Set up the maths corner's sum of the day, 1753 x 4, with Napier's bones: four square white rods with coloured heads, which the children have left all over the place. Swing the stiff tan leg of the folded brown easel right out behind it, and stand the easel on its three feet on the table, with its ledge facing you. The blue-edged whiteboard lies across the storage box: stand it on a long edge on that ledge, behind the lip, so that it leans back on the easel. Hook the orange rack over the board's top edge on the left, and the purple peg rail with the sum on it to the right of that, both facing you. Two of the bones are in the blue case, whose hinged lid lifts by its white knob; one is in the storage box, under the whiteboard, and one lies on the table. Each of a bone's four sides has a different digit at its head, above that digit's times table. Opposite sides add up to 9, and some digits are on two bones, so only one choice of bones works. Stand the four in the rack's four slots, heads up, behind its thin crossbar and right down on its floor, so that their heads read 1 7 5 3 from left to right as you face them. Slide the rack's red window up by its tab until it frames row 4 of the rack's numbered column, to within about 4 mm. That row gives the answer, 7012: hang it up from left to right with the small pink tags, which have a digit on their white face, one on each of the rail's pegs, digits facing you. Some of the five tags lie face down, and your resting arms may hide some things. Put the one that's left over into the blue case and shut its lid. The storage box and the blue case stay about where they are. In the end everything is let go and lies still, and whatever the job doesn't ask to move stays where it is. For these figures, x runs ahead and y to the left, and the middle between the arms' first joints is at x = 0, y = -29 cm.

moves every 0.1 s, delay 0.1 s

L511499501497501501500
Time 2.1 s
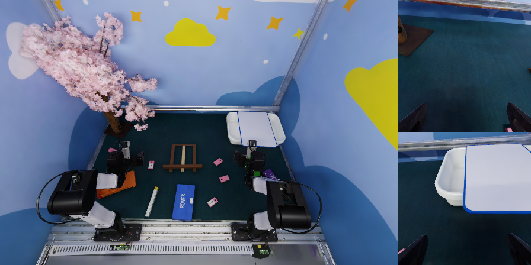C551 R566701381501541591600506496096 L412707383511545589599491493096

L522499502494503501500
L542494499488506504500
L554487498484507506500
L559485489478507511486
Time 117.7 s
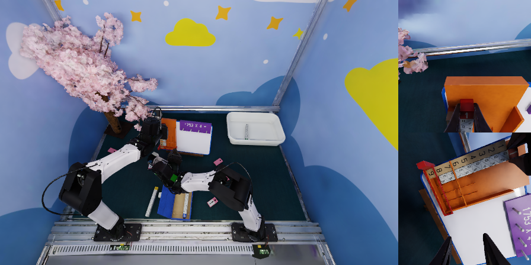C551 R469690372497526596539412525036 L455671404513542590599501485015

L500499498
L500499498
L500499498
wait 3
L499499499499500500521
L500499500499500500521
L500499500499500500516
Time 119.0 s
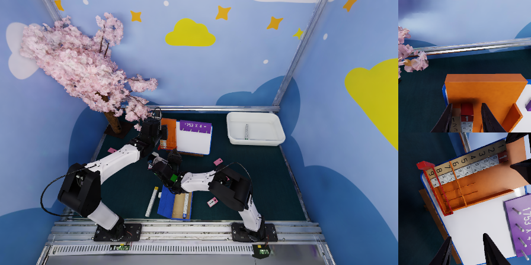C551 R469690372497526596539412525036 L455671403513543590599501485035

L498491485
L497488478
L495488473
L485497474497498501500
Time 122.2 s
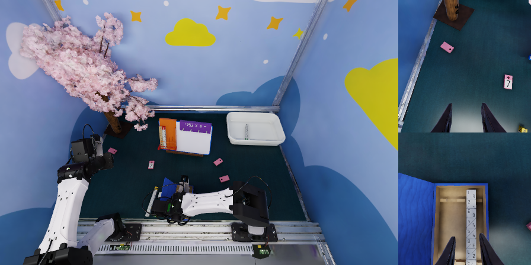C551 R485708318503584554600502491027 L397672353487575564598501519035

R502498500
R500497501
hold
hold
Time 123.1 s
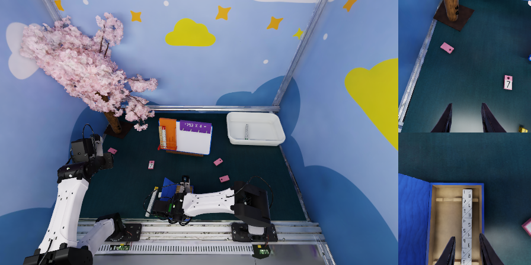C551 R486708318504584554600501492027 L397672353487575565598501519035

R498515513
R497511511
R496508507
R496506505
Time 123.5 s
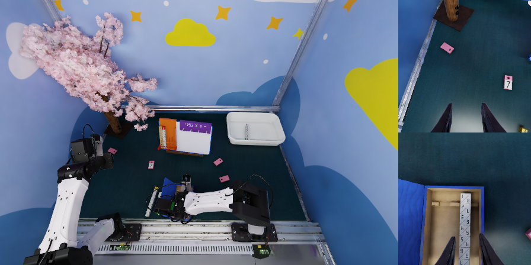C551 R487711320503584554600501492027 L397672353487575565598501519035

R497506504
R498506504
R499506504
R500506503
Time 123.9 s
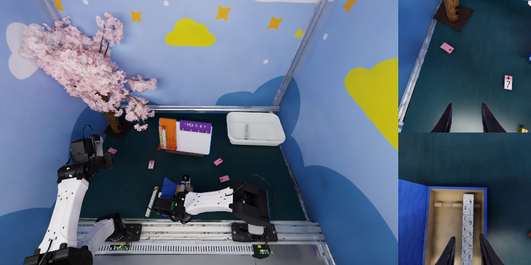C551 R486711321502584554600502493027 L397672353487575565598501519035

R500505502
R500504501
hold
hold
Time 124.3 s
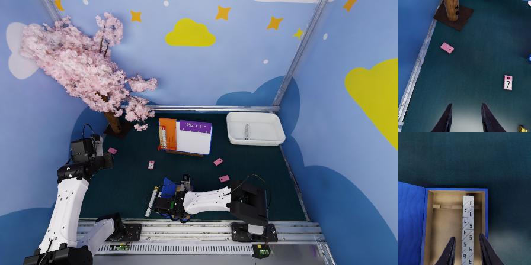C551 R486712321503584554600502492027 L397672353487575565598501519035

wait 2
R501503502
R501506504
R501510506500501499500
R501511506
R500511506
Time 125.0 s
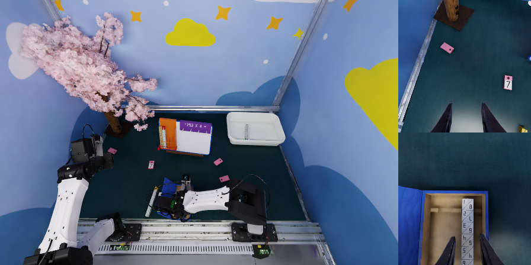C551 R486714323504584554600501491027 L397672353487575565598501519035

R500510506
R500510506
R499510507
R499507504
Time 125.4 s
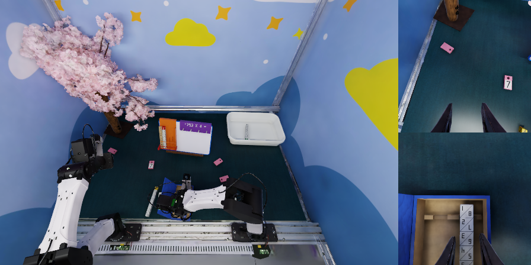C551 R487718325505584554600500490027 L397672353487575565598501519035

R498504502
R498501500
hold
hold
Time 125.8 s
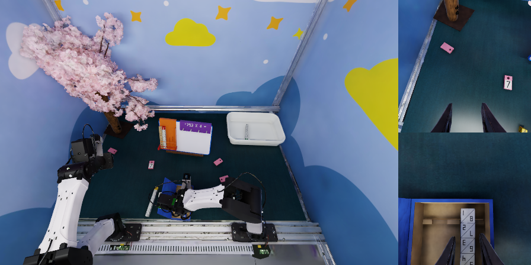C551 R487719326504584554600501491027 L397672353487575565598501519035

hold
R500501499500500500472
R501501499500500500472
R501501499500500500484
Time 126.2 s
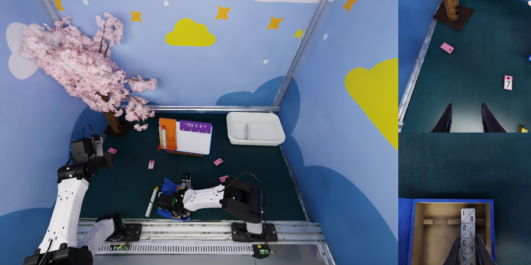C551 R487719326504584554600501491016 L397672353487575565598501519035

R501501499500500500484
R501501499500500500484
R501495499
R501488499
R501478499
R501467499
R499462499
R497461500
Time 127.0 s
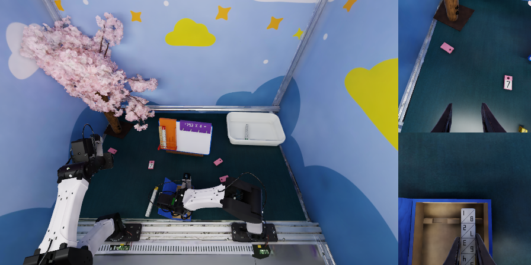C551 R487717326506584554600499491016 L397672353487575565598501519035

R497470500
R498479500
R498484500
R496484500501500503490
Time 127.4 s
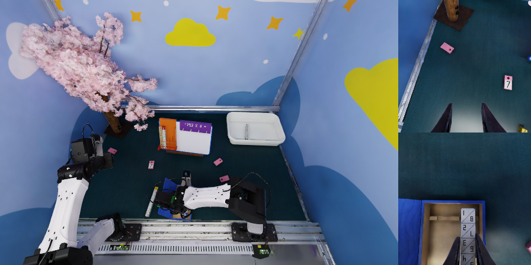C551 R488712326507584554600498491016 L397672353487575565598501519035

R495484501501500504490
R494484501501500504490
R494485501501500504490
R495490500501500503490
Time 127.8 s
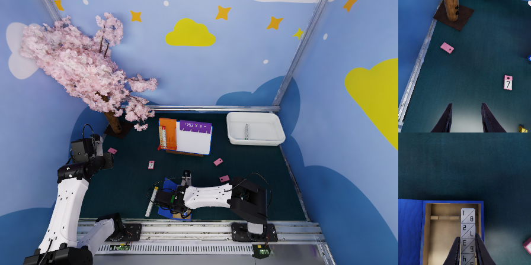C551 R487710326506584554600499491016 L397672353487575565598501519035

R499496500
hold
hold
hold
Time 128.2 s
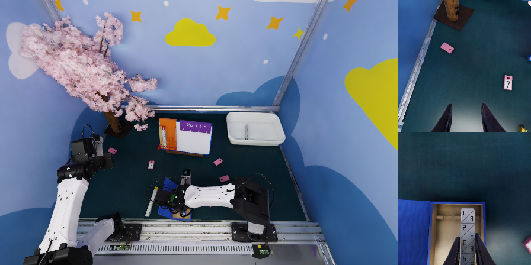C551 R487708326504584554600501491016 L397672353487575565598501519035

hold
R495501503498500502490
R491502505495501504490
R485502508493500506490
R481502511492500508490
R480503512491498508490 L507499502501503502500
R480505512491497507490 L513498504502505505500
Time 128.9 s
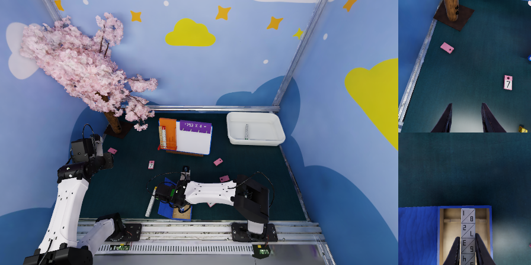C551 R484706329500586550599506489016 L397672353487575565598501518035

R480505514491496507490 L530496506506511509500
R479504516491494506490 L540493507510514513500
R480502521491492506490 L554490502515517515500
R480500525491490506490 L560487498519518516500
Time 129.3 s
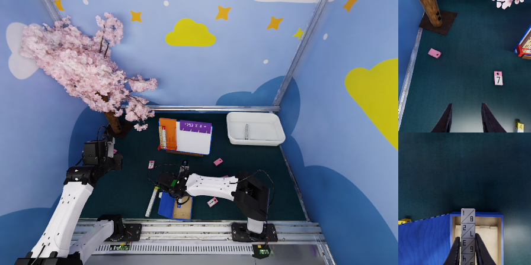C551 R480705334493590544599512490016 L410672354493572569600509501035

R485493536493483504490 L562489489521517515500
R489487544494477503490 L559490483522515513500
R498485543496471499490 L554493477523513513505
R505486537497467495490 L551495474524512512505
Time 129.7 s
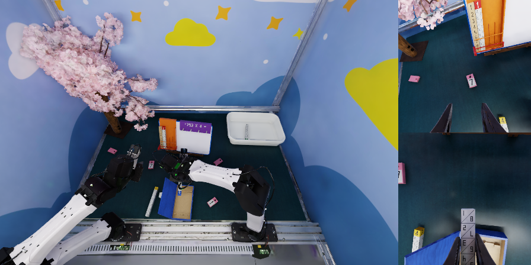C551 R479699347484591538599517500016 L436672347509558581593526472036

R511493520496462489490 L548496473525511513505
R515498510495460485490 L546494473526510514500
R514506499494460484490 L547493473526509515500
R513512493493461483490 L548494472527508516500
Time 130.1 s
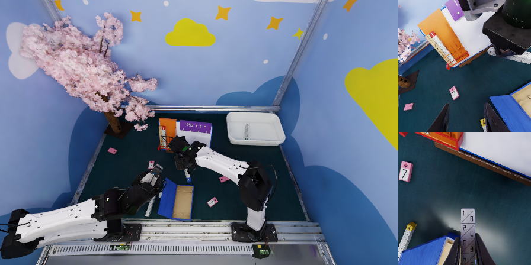C551 R484692356481593532595509530016 L457674334524543587577547456042

R509519484490462484490 L550495471527508517500
R505521480488463485490 L552497469527508517500
R501523478487466488490 L555501472525507517500
R499523476487469490490 L558503474523506516500
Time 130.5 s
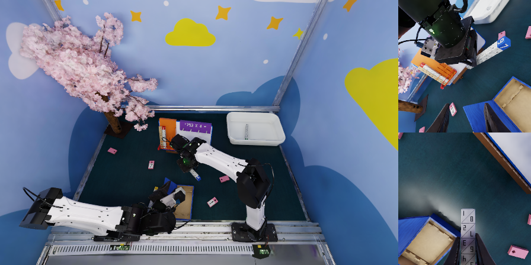C551 R488694353488597521580497560016 L476679321532528591554573458042

R496521479488475494490 L556503485518504511500
R495517483490481496490 L553504494514503508500
R493513488493487499490 L543502508510501504500
R492510492494492500490 L538501518507500502500
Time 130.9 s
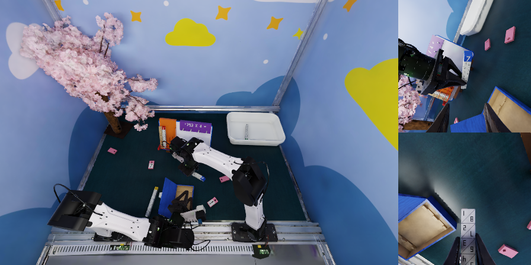C551 R490698348492599510565497576016 L493687315536519591535588467042

R492509494495495501490 L527496521505499499500
R492509495496496501490 L522493518503501497500
R492509495496497501490 L515491509502502497500
R492509496496497501490 L511492504501502497500
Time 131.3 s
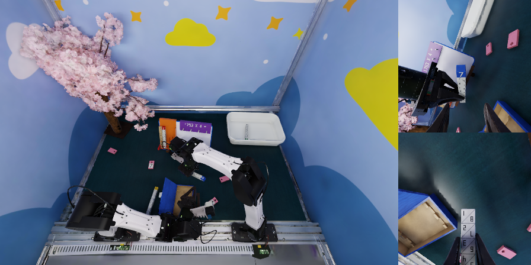C551 R489698348492599509562498578016 L500689321534516593534590472042

R493508496497498501490 L507495501
R495505498 L505497500
R497501499 L504498501
L503499501
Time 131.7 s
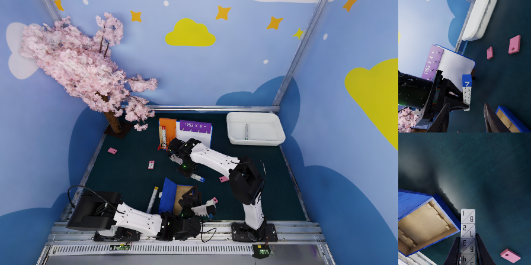C551 R488700346492600505561501579016 L501688322536515592535590472042

L503499501
L502499501
L502498501
L501499500
